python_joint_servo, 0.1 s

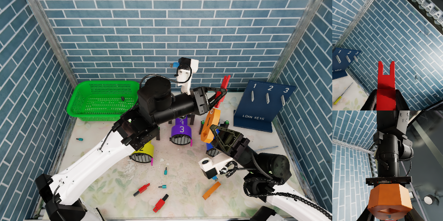R joints 37 52 33 58 -24 -103, 189 -78 443, 33 75 57, -66 -25 71, 40. L joints -50 90 103 -10 18 -46, 261 -100 506, 36 -93 5, -67 -23 71, 24. Camera -106 45 886, 63 0 -78, -1 -100 0
right.servo_j([0.640, 0.910, 0.571, 1.018, -0.424, -1.791])
right.gripper.move(0.040)
left.servo_j([-0.873, 1.573, 1.800, -0.177, 0.316, -0.802])
left.gripper.move(0.024)

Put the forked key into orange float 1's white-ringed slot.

right.gripper.move(0.000)
left.servo_j([-0.876, 1.563, 1.781, -0.169, 0.321, -0.808])
left.gripper.move(0.000)
